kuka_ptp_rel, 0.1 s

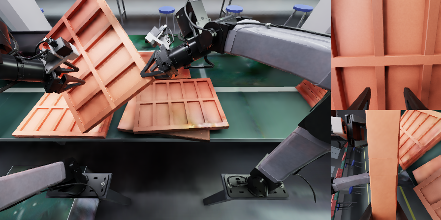R joints 37 97 92 -40 -52 18, 257 59 292, -14 89 -42, 59 -27 -76, 24. L joints 18 62 70 -61 40 71, 274 289 275, 62 -47 -63, -77 -51 -38, 50. Camera -86 -5 551, 62 2 -79, 1 -100 -1

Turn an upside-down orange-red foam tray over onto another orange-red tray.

R: GRIP(0.0)
L: PTP_REL {A1 -0.48, A2 0.19, A3 -1.09, A4 1.39, A5 -0.18, A6 -0.58}
L: GRIP(49.9)
